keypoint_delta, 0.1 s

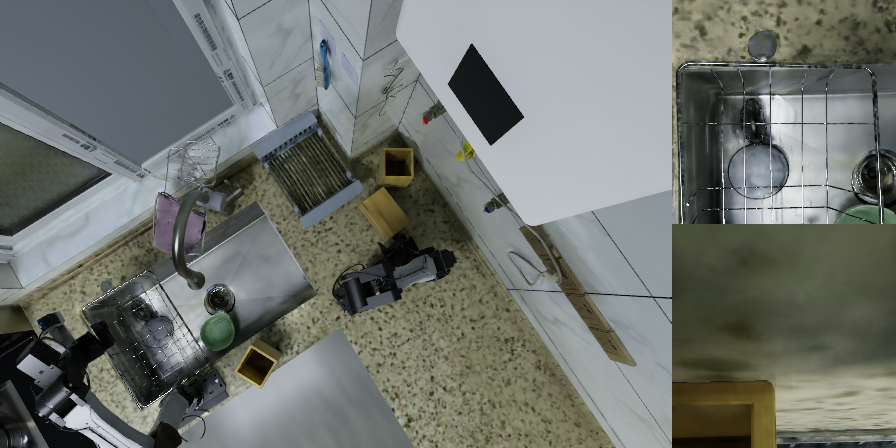R 156 1462 116, -45 73 51, -77 -3 -64, 40. L -612 1210 -137, -23 88 40, 85 -2 53, 95. Camera 1510, 0 99 11, 100 0 0

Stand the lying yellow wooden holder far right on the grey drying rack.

R503500503508500504501503498 L500500500
